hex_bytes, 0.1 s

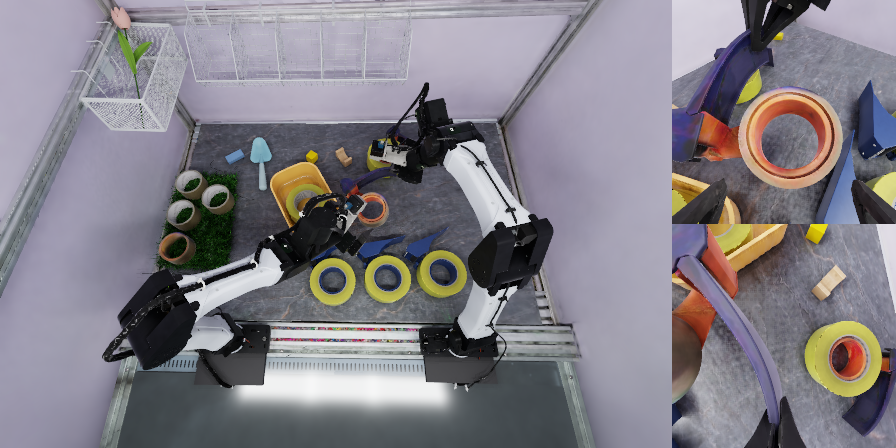R 137 681 434, -43 87 25, 21 -18 96, 3. L 35 700 296, 65 50 58, 66 2 -75, 91. Camera 851, -3 93 38, 100 3 0

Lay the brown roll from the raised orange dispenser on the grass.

800800800800800800FFF8087FB83980380980400D
